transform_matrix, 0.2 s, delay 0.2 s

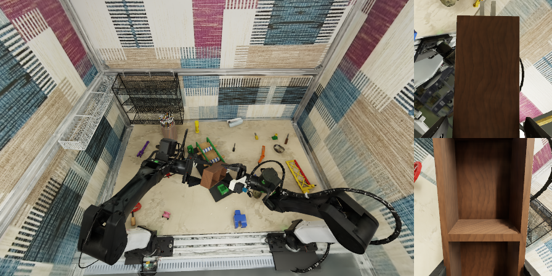R 232 -13 220, 33 94 4, 63 -25 73, 64. L 218 56 255, -15 -97 -21, 64 -25 72, 75. Camera -111 61 889, 62 -2 -78, -3 -100 0
right matrix: -0.702 0.630 0.332 0.232 0.219 -0.254 0.942 -0.013 0.678 0.734 0.040 0.220; gripper: 0.064
left matrix: 0.752 0.642 -0.149 0.218 0.026 -0.255 -0.967 0.056 -0.658 0.724 -0.208 0.255; gripper: 0.075

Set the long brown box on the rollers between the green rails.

right matrix: -0.700 0.632 0.332 0.232 0.218 -0.253 0.942 -0.013 0.680 0.733 0.039 0.220; gripper: 0.024
left matrix: 0.774 0.625 -0.102 0.228 0.127 -0.312 -0.942 0.084 -0.620 0.716 -0.321 0.240
